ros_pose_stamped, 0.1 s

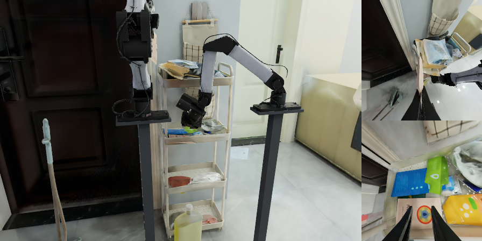R 254 50 79, 72 11 -69, -12 -95 -27, 37. L 167 228 531, 68 -33 -65, -39 -92 6, 4. Camera -979 349 574, 92 -20 -34, -21 -98 0
right_pose: {position: {x: 0.2541, y: 0.0505, z: 0.0791}, orientation: {x: -0.913, y: 0.110, z: -0.380, w: 0.104}}
right_gripper: {position: 0.0373}
left_pose: {position: {x: 0.1671, y: 0.2279, z: 0.5314}, orientation: {x: 0.892, y: -0.169, z: 0.405, w: 0.110}}
left_gripper: {position: 0.0039}

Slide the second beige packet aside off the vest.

right_pose: {position: {x: 0.2650, y: 0.0550, z: 0.0618}, orientation: {x: -0.921, y: 0.113, z: -0.354, w: 0.120}}
right_gripper: {position: 0.0367}
left_pose: {position: {x: 0.1747, y: 0.2310, z: 0.5361}, orientation: {x: 0.886, y: -0.170, z: 0.420, w: 0.101}}
left_gripper: {position: 0.0000}
